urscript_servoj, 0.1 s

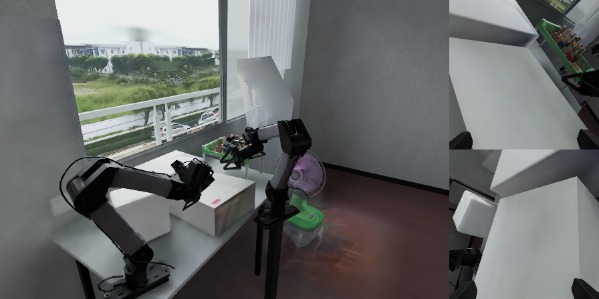R joints -12 68 46 -45 -62 -13, 254 -205 197, 35 84 -42, 42 -54 -73, 82. L joints -87 66 36 0 -50 -64, 151 4 213, 80 -52 -31, -25 -75 61, 91. Camera -658 444 705, 76 -54 -36, -58 -81 0
servoj([-0.2100, 1.1888, 0.7942, -0.7888, -1.0901, -0.2247]) # right
rq_move(28) # right
servoj([-1.5143, 1.1463, 0.6308, 0.0042, -0.8644, -1.1197]) # left
rq_move(2) # left

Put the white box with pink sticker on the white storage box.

servoj([-0.2374, 1.1453, 0.7788, -0.7983, -1.0480, -0.2406]) # right
rq_move(24) # right
servoj([-1.5225, 1.1678, 0.6005, -0.0137, -0.8416, -1.1221]) # left
rq_move(1) # left
